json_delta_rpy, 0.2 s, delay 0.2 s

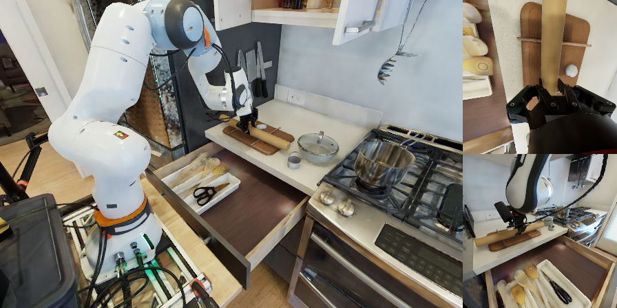R 674 194 57, 35 3 -94, 94 6 35, 44. Camera -47 -510 627, 52 62 -58, 75 -66 -3

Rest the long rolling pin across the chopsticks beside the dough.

{"arm": {"position": {"x": -0.3, "y": 0.6, "z": -0.4}, "rotation": {"roll": -0.3, "pitch": 0.2, "yaw": 0.1}, "grip": 0.75}}
